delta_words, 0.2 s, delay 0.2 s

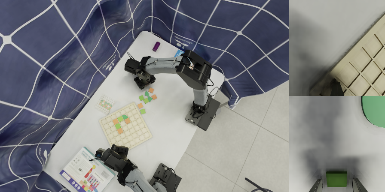R 5 960 330, 0 100 -1, 85 0 52, 42. L -142 954 -37, -32 88 34, 24 -27 93, 0. Camera 974, 0 97 26, 100 0 0

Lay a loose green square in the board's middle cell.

R down 1 tipaway 0 close 24 L right 6 down 9 near 6 tipnear 1 tipright 1
